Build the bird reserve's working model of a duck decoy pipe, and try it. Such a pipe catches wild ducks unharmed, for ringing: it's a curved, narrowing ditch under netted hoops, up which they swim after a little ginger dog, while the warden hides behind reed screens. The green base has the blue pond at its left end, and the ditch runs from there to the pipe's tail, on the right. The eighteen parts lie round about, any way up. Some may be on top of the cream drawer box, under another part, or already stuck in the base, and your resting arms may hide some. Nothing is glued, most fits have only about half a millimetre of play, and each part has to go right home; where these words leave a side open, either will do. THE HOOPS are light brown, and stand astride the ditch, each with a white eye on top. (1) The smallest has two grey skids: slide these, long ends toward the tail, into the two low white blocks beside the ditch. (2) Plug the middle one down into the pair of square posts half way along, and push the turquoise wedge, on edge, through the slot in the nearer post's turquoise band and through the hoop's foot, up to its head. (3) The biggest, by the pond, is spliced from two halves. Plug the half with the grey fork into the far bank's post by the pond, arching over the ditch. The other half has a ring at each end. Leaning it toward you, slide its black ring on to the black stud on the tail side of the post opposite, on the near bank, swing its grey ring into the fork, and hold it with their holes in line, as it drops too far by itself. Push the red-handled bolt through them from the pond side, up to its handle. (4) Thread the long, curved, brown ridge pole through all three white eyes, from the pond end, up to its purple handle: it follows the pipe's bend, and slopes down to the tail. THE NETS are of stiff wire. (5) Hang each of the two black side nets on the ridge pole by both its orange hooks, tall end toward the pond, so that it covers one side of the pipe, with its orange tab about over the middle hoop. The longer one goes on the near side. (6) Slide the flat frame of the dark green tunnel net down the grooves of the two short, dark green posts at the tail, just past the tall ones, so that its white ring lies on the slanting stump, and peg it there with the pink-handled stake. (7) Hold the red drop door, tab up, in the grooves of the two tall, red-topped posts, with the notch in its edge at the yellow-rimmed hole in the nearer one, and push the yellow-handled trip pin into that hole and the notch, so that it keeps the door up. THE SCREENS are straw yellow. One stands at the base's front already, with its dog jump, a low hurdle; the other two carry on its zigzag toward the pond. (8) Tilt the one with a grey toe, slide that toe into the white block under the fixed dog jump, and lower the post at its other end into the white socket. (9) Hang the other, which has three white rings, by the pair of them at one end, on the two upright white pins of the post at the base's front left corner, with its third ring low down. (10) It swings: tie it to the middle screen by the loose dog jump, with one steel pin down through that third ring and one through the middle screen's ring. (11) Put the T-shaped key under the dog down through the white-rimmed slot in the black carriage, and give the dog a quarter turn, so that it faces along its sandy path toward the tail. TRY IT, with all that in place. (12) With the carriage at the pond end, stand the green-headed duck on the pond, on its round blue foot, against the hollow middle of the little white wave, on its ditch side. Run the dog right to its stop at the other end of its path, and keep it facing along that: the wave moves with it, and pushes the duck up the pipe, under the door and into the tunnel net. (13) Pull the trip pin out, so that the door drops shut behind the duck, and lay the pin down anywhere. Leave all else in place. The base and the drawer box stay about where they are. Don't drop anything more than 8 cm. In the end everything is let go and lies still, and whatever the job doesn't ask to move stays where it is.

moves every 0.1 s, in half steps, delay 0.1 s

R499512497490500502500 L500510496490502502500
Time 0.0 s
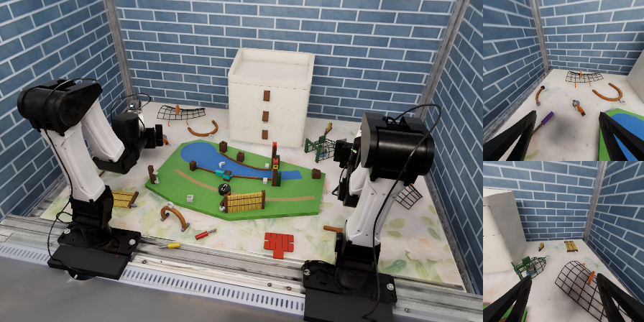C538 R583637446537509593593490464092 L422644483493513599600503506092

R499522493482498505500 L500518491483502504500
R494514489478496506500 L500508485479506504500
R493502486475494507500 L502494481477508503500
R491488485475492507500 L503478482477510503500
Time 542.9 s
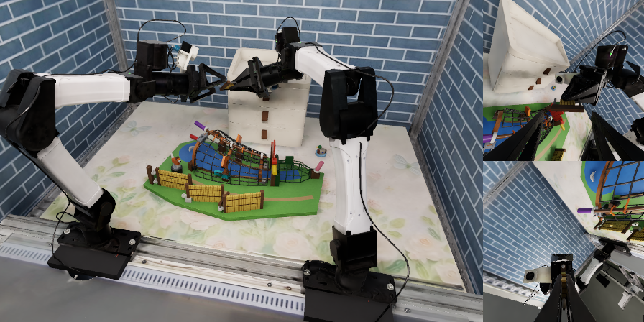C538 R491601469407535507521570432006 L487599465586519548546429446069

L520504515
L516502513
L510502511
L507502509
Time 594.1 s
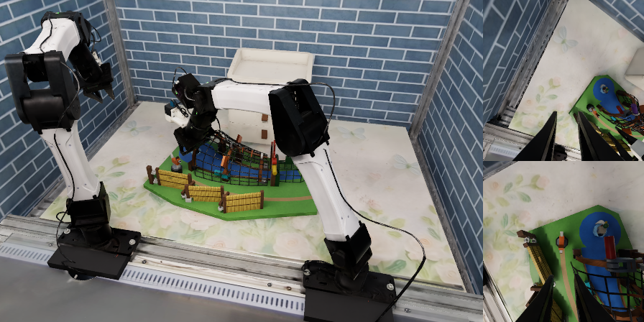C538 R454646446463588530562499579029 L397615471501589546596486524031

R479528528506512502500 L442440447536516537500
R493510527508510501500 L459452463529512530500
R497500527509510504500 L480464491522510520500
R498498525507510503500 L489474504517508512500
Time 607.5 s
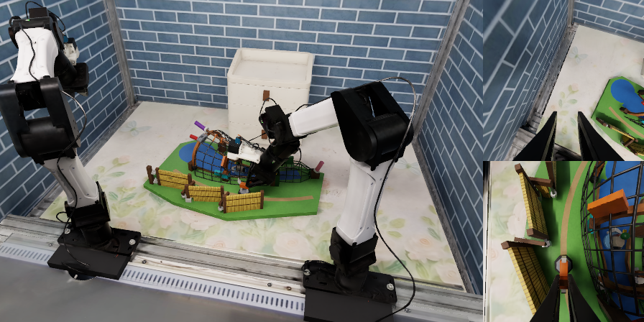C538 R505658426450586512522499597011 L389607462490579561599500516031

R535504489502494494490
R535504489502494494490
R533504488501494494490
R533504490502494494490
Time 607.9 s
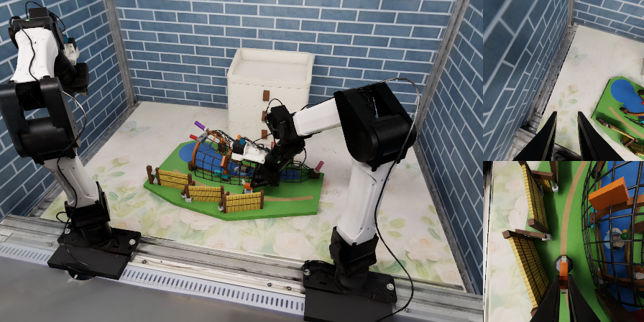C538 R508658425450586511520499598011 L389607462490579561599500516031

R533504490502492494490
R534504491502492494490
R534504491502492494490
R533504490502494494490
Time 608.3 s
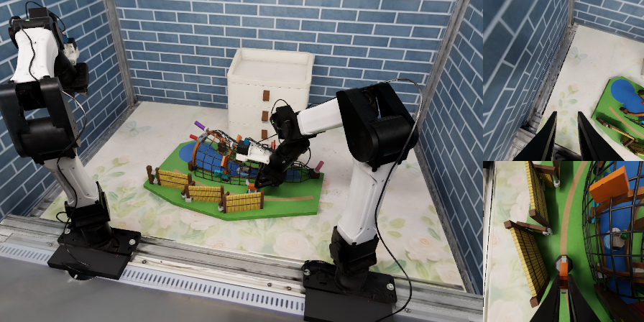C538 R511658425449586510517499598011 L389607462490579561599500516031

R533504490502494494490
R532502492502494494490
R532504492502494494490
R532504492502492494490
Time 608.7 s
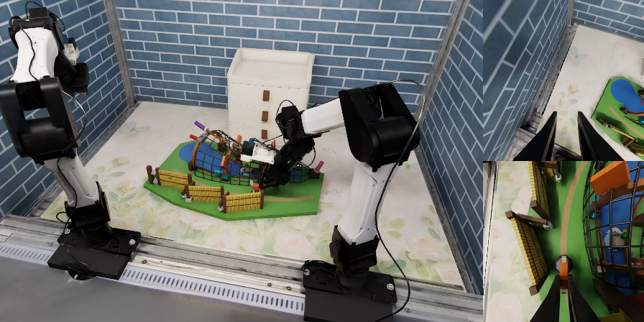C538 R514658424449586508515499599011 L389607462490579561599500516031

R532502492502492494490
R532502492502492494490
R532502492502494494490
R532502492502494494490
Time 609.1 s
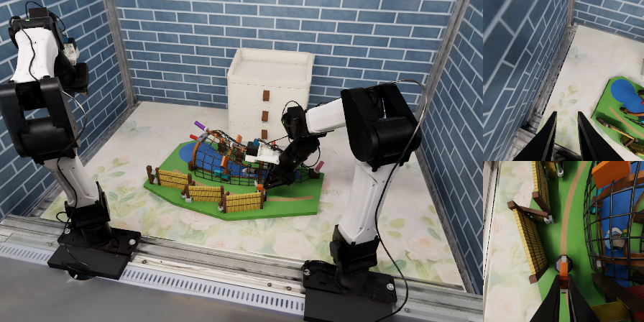C538 R517658424449586507513499599011 L389607462490579561599500516031

R529502493502494494490
R529502493502492494490
R529502493502492494490
R531502494502492494490
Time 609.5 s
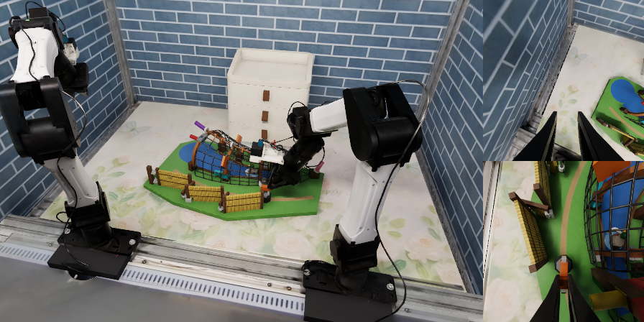C538 R520658424449586506511499599011 L389607462490579561599500516031

R531502494502492494490
R500500500500500500490
R500500500
hold
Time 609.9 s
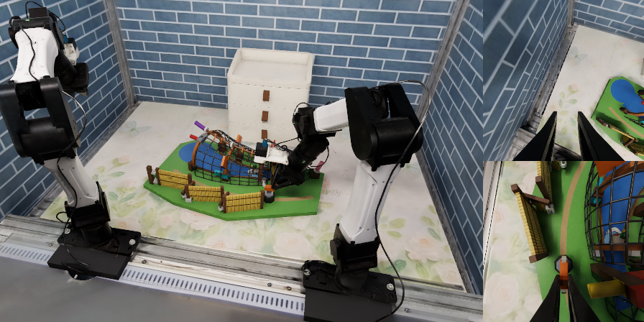C538 R522658424448585506509499600011 L389607462490579561599500516031

hold
R506500501502498496490
R512500498502496494490
R514500497503496493490
R520500498503494493490
R525500498503494493490
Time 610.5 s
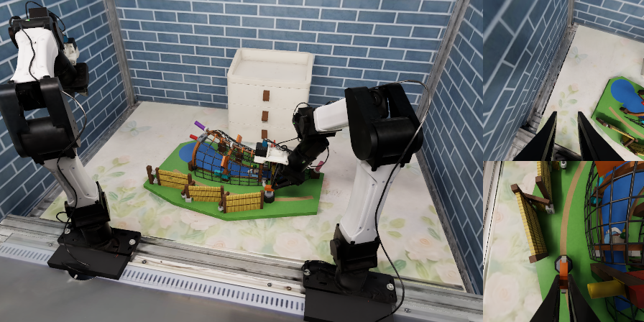C538 R522658424448586506509498600011 L389607462490579561599500516031

R529500497502492494490
R529500497502492494490
R529500497502492494490
R529500499502492494490
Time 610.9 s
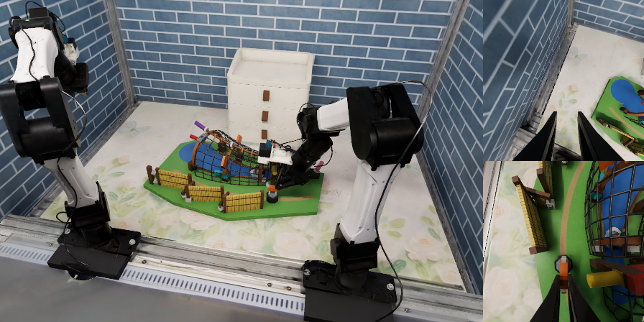C538 R526658424449586505507498600011 L389607462490579561599500516031

R529500499502492494490
R528500501502492494490
R526500500502490496490
R525500502502490496490
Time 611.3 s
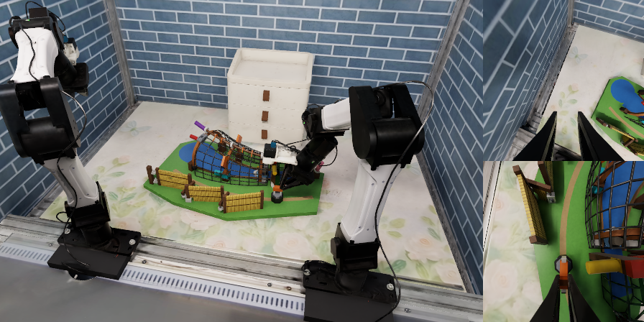C538 R529658424450586505505497600011 L389607462490579561599500516031

R524500500502490496490
R523500501502490496490
R523500501501490498490
R523500501501490498490
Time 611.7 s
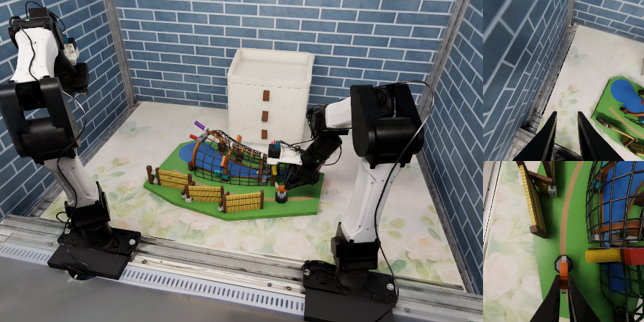C538 R532658424450587504503497600011 L389607462490579561599500516031

R523500501501490498490
R522500501501490498490
R522500501501490498490
R523500501501490498490
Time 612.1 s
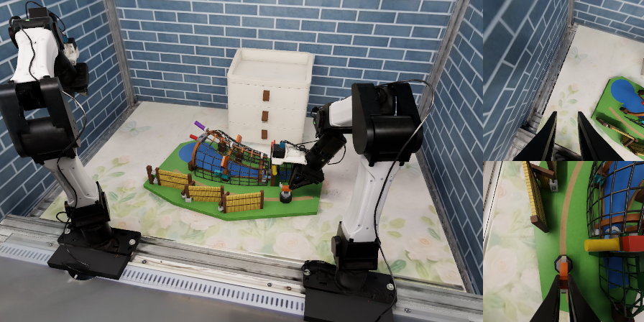C538 R535658424450587502500497600011 L389607462490579561599500516031

R523500501501490498490
R523500503501490498490
R521500502501490498490
R521500502501490498490
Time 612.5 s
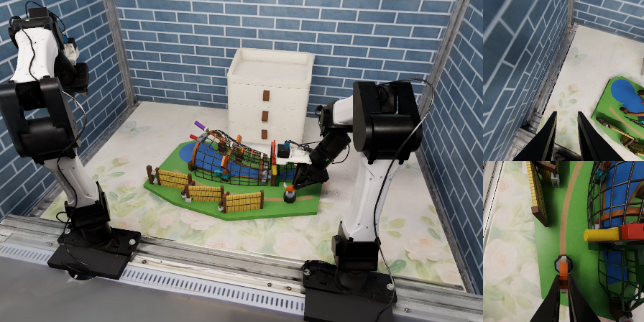C538 R538658424450587501497498600011 L389607462490579561599500516031

R523500503503490499490
R524500504503490499490
R524500504503490499490
R524498506503490499490
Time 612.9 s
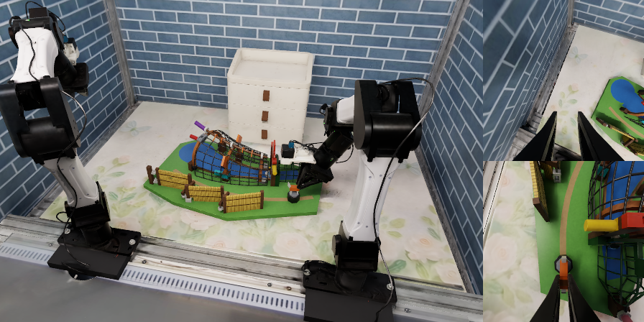C538 R541658425450587500495497600011 L389607462490579561599500516031

R522498505503490499490
R522498505503490499490
R522498505503490497490
R524498506503490497490
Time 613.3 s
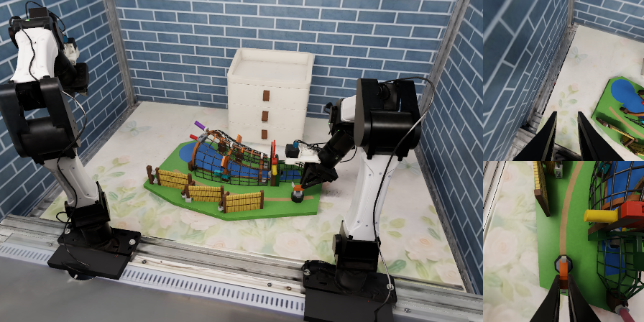C538 R544658425450587498492497600011 L389607462490579561599500516031

R524498506503490499490
R524498506503490499490
R524498506503490499490
R521498507503490499490
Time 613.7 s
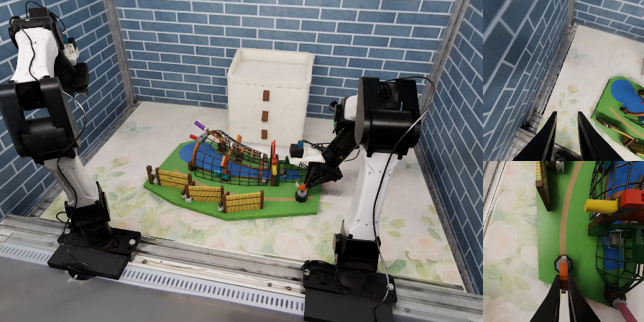C538 R547658426450587497490497599011 L389607462490579561599500516031

R521498507503490499490
R521498507503490499490
R523498508503490499490
R523498508503490499490
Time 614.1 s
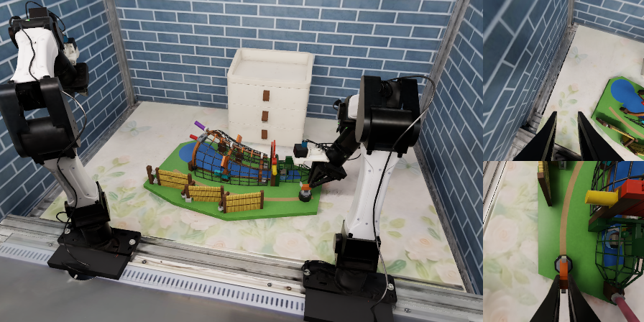C538 R550658426450587496488498599011 L389607462490579561599500516031

R523498508503490499490
R521498507503490499490
R521498507503490499490
R521498507503490499490
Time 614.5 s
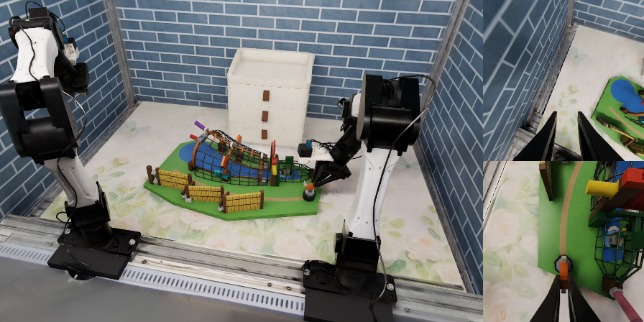C538 R552658427451587495485498599011 L389607462490579561599500516031

R521498507503490499490
R519498506503490499490
R517498507503494499490
R517498507503496497490
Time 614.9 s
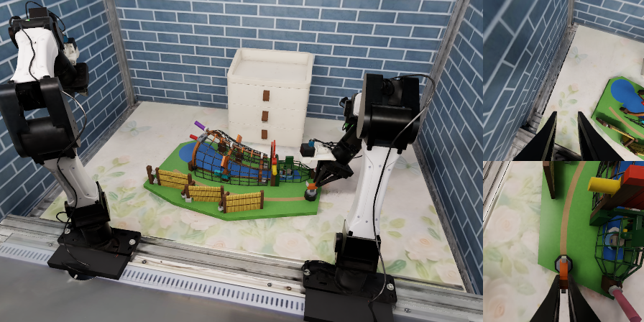C538 R554658427450586493482498598011 L389607462490579561599500516031

R515498506503496497490
R515498506503496497490
R517498507503498497490
R515496506
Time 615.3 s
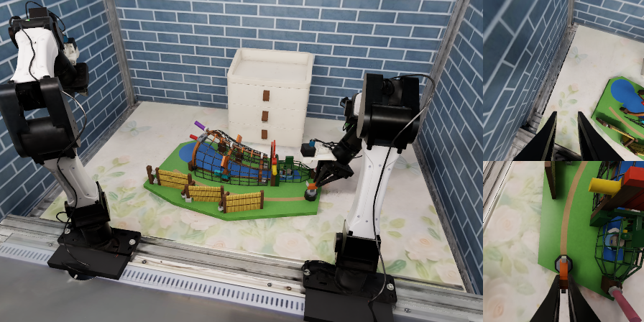C538 R554658427449586492481498598011 L389607462490579561599500516031

R500500500500500500490
hold
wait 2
R502500501500500500514
R502500501500500500509
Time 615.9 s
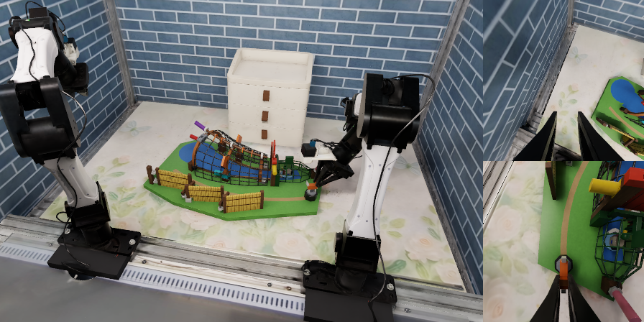C538 R554658427449586492481498598012 L389607462490579561599500516031

R500500500500500500507
R489498491
R484498487493498506500
R485498485493498506500
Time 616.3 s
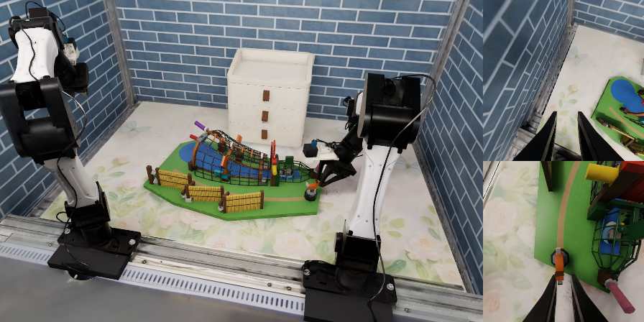C538 R556658429452587494481496598020 L389607462490579561599500516031

R487496486493500506500
R494484480491498507500
R501470477489496506500
R516454489485516495510
R530444506481536483510
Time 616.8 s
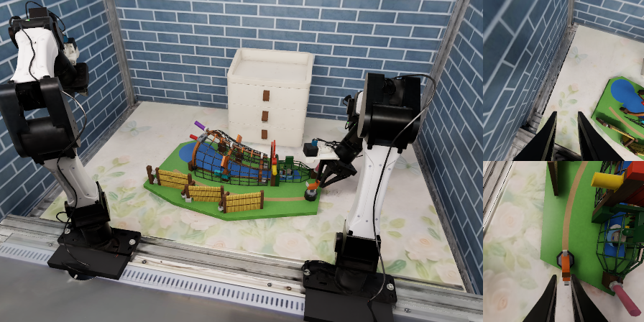C538 R556655427451586490481500598024 L389607462490579561599500516031

R516454509478550471506
R496466505476558459500
R477478497480560456500
R470480500487560455500
